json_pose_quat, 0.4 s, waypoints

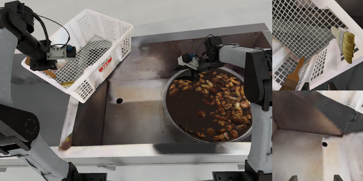R 448 -116 46, 2 91 -42, 99 3 12, 45. L 394 362 238, 25 6 -97, -96 -11 -25, 24. Camera 1 -2 693, 49 10 -86, 0 -99 -12
{"right": {"position": [0.448, -0.116, 0.046], "rotation": [0.349, -0.565, -0.627, -0.408], "gripper": 0.045}, "left": {"position": [0.394, 0.362, 0.238], "rotation": [0.107, -0.742, 0.658, -0.072], "gripper": 0.024}}

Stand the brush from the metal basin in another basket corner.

{"done": true}
